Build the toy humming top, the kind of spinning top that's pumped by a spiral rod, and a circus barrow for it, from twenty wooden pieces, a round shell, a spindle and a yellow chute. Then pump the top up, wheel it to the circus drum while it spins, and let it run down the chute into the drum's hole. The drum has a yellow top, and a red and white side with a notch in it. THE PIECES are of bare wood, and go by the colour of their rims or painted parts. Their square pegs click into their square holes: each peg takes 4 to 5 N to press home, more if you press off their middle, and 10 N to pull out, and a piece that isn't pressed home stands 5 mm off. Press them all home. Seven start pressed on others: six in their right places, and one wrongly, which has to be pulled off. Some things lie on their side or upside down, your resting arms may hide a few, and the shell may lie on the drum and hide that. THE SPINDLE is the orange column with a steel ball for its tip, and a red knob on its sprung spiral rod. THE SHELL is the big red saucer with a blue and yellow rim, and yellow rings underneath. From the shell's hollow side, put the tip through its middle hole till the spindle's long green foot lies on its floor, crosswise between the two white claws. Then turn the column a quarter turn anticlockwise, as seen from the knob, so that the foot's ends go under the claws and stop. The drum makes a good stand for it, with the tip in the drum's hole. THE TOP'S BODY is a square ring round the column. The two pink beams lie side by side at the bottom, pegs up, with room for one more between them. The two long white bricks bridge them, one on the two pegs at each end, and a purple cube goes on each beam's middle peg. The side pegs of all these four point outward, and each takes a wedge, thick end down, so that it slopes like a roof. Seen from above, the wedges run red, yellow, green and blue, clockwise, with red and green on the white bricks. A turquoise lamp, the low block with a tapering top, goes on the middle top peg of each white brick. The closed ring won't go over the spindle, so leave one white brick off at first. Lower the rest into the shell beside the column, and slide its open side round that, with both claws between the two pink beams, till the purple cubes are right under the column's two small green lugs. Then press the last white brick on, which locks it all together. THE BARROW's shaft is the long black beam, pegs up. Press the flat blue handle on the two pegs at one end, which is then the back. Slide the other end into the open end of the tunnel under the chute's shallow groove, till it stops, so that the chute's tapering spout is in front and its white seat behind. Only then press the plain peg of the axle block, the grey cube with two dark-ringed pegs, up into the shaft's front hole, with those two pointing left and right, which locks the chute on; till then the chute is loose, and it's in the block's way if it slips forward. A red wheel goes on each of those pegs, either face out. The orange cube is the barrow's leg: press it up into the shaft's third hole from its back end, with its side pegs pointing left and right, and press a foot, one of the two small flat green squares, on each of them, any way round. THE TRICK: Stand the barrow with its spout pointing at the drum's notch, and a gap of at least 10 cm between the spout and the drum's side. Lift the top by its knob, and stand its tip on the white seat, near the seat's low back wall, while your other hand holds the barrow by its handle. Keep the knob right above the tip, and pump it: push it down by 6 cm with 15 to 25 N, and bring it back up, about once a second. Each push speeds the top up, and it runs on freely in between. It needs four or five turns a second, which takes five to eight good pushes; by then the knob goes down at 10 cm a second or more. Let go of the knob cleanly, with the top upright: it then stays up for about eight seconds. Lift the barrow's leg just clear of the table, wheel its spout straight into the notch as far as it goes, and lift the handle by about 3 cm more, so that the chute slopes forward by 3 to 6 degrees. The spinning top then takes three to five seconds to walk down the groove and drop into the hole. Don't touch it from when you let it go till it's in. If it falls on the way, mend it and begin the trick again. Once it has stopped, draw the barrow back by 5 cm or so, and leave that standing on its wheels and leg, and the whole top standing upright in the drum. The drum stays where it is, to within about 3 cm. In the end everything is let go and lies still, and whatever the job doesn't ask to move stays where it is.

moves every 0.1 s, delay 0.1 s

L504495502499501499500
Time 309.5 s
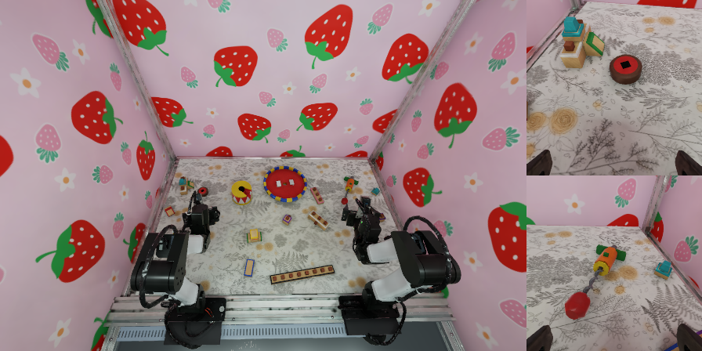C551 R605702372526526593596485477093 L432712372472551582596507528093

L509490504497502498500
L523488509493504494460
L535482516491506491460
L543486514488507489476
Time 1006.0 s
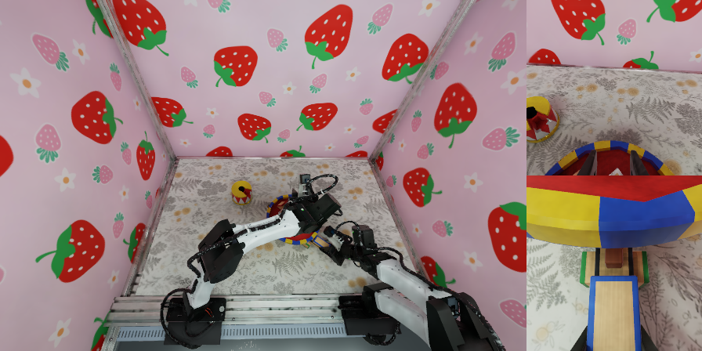C551 R562718333441567545561500580031 L533670370489537592599503511025

hold
hold
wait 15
L496509495493497500490
L493517490485494500490
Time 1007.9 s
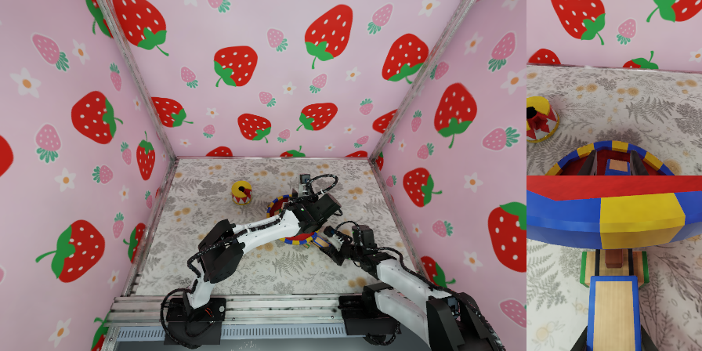C551 R562718333441567545561500580031 L533670370488537592599503511025

L494525493491496505490
L494534496500499511490
L490539494501500515490
L488546490497501517490
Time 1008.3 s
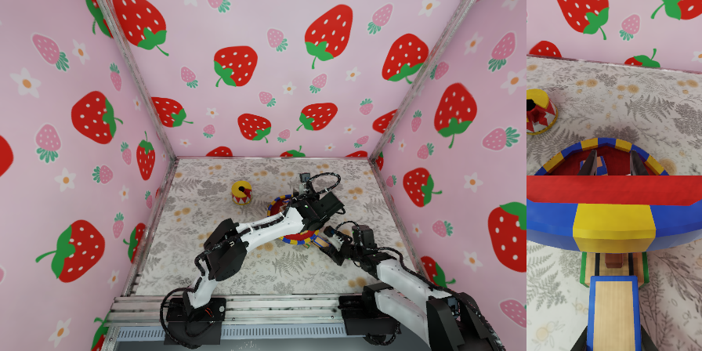C551 R562718333441567545560500580031 L533670370485536592599498516025

L494549493495506519490
L498551497495510521490
L497551496494511518490
L496551494492511515490
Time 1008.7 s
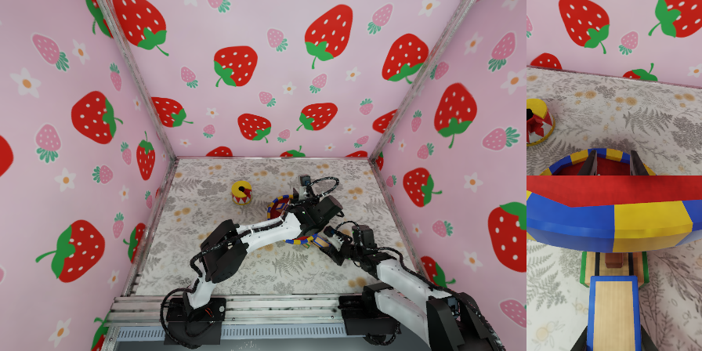C551 R562718333441567545560500580031 L534669371488528595599497514025

L491529490487506510490
L486507489483501507490
L487486492485501506490
L488465496491501503490
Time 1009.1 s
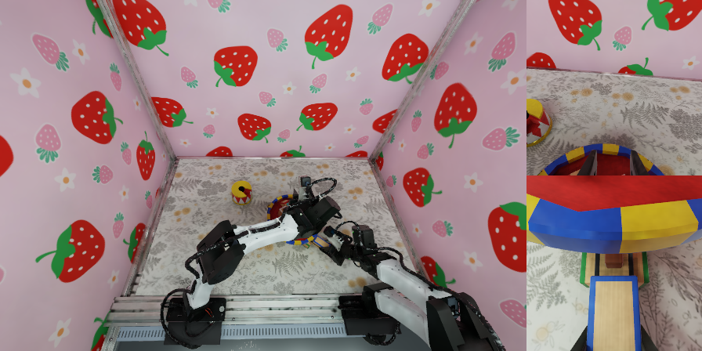C551 R562718333441567545560500580031 L534669369491535593600500510025

L489487495489497503490
L488515492484493504490
L490539495491494509490
L491559499499496515490
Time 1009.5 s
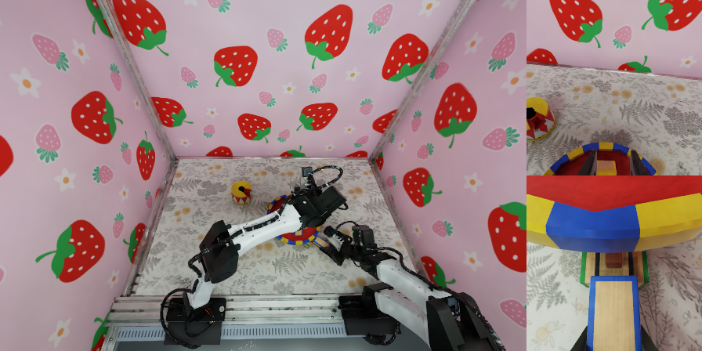C551 R562718333441567545561500580031 L535662369490541591599497513025

L487568495499499519490
L487580491493501523490
L490581490487504525490
L492582489483505526490
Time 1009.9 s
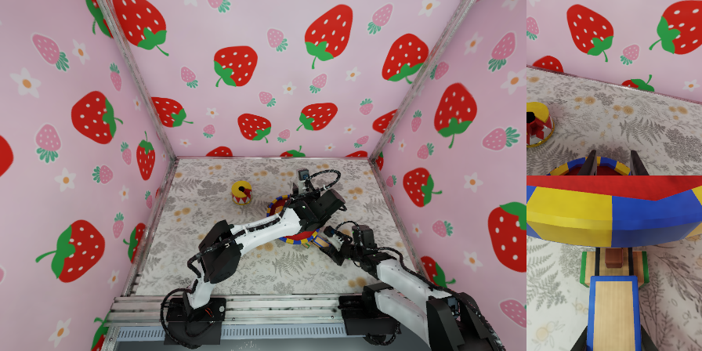C551 R562718333441567545560500580031 L533661371484528595598489519025

L491581488480506527490
L490579488480506528490
L491578488480506527490
L491576488480506526490
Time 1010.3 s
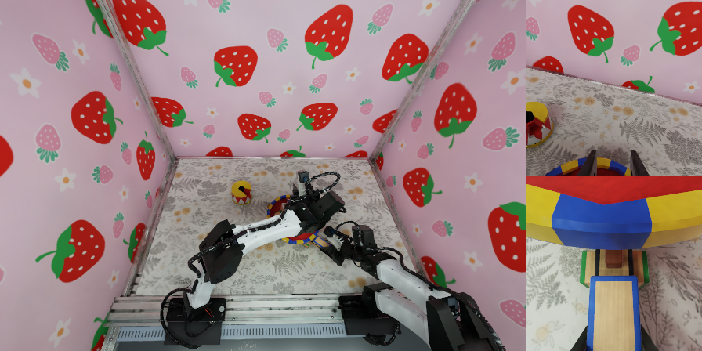C551 R562718333441567545560500580031 L533663370484527595598490520025

L491573489481506526490
L491571489481506525490
L496571492485509526490
L500570497488512526490
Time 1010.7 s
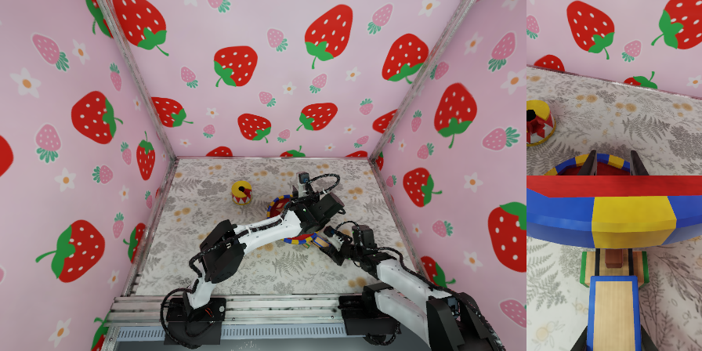C551 R562718333441567545560500580031 L533665370484528595598493519025

L499567495489512522490
L496566493488513518490
L492541489484508513490
L487515488481503510490
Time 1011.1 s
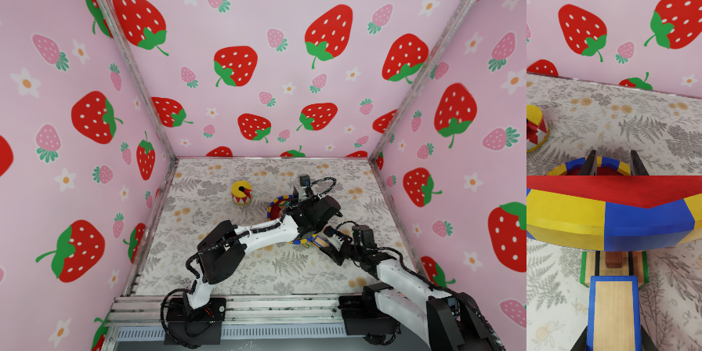C551 R562718333441567545560500580031 L534668371489525596599493513025

L488493492483502509490
L489469496489501504490
L489489495488497503490
L488517492484493505490
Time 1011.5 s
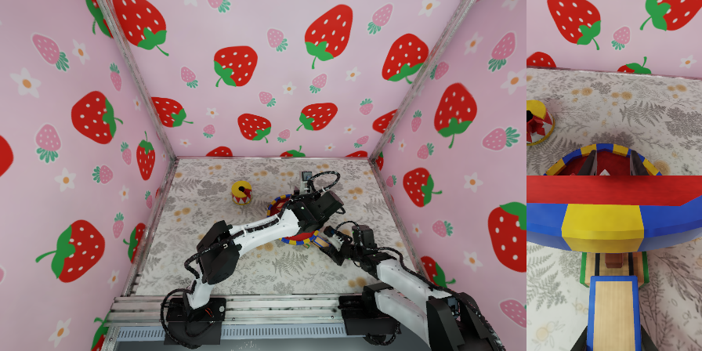C551 R562718333441567545561500580031 L534662369492537592600498509025

L490544495491494510490
L492561499498497516490
L488567495499499519490
L487577491493501522490
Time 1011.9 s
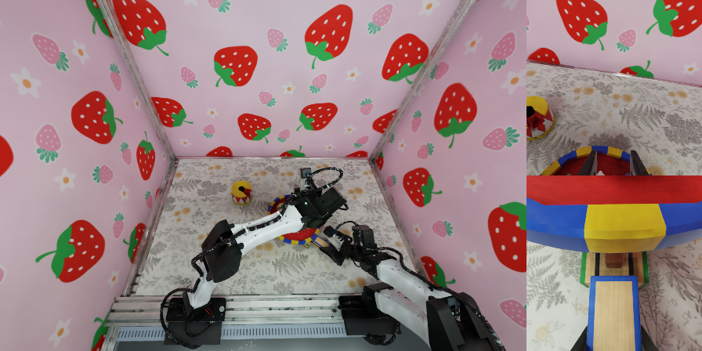C551 R562718333441567545560500580031 L533662370486532593598493517025

L489576490488503523490
L491574489484505524490
L491571489483505524490
L496570493486508525490
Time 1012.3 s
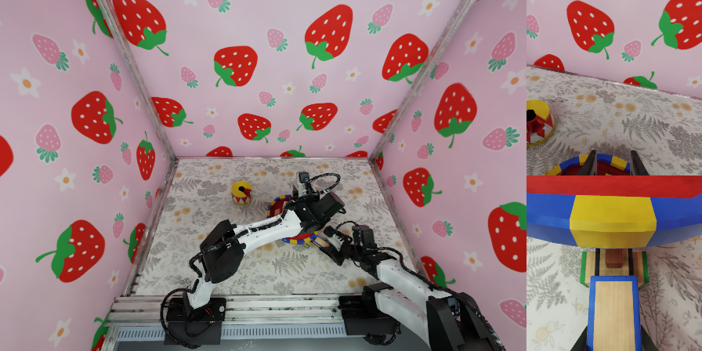C551 R562718333441567545560500580031 L533665370484529594598493519025

L500568497489512525490
L499565495490513521490
L496561493490513517490
L492535490485508512490
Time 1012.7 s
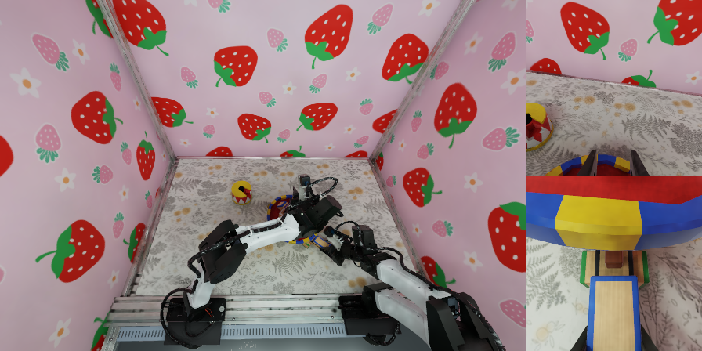C551 R562718333441567545560500580031 L534669371488525596599495514025

L488509489482502508490
L489485492484501506490
L490461497491501502490
L489486495489497502490
